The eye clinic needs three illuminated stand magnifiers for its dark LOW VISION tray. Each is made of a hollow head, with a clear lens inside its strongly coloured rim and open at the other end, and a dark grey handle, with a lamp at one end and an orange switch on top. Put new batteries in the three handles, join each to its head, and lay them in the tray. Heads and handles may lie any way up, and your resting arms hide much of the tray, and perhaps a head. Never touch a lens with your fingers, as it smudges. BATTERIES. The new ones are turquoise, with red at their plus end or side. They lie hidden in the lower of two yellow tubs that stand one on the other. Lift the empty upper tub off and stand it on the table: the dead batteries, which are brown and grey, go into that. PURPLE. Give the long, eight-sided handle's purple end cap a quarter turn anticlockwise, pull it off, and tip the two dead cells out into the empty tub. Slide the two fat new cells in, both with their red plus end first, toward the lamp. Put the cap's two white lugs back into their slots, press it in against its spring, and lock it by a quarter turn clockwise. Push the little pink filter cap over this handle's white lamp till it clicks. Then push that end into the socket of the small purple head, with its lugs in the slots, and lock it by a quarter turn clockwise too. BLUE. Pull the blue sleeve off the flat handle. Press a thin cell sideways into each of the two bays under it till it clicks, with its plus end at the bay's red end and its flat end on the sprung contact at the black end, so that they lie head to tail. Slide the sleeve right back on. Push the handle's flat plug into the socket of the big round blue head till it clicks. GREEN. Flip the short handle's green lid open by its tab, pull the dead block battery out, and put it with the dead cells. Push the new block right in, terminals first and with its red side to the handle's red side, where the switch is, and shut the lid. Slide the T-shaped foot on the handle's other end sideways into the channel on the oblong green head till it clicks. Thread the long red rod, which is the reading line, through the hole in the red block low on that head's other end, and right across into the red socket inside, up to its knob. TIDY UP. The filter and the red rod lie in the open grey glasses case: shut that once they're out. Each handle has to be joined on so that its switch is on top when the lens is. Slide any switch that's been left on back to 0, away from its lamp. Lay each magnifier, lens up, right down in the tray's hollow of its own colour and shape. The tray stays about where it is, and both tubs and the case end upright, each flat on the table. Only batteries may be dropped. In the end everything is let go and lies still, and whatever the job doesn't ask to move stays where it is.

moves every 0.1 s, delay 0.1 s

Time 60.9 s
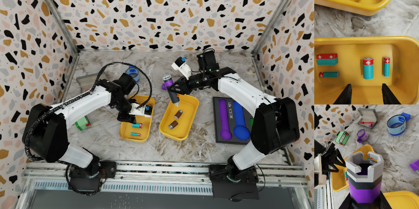C560 R512664366417554513543548576035 L474690340531595497485502401043

L488515501498499507500
L488512501499498507500
L488512501498498507500
L488512501498498506500
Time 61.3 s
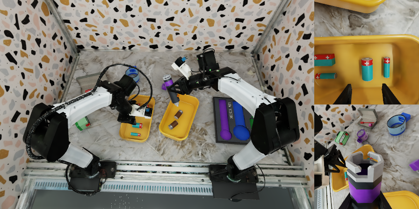C560 R512664366417554513543548576035 L474691339530595497484502401043

L488512500498498506500
L489510500498498506500
L492506500499499504500
L495502501
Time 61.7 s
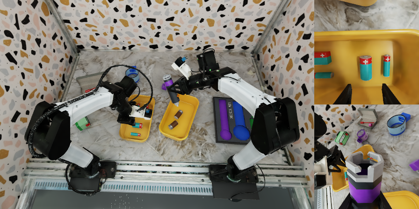C560 R512664366417554513543548576035 L472694339526596496485500401043

L497501500
L498500500
hold
hold
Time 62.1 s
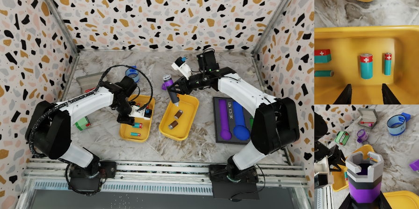C560 R512664366417554513543548576035 L471694340525597497485500401043

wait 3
L503504504502499499500
L505509508504499498500
L506522509504499498500
L507531509504499498500
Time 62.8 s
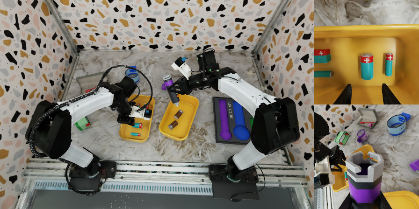C560 R512664366417554513543548576035 L471696340525597497485501401043

L506534506502499498500
L506531504502499499500
L505520503502500499500
L504512501501500499500
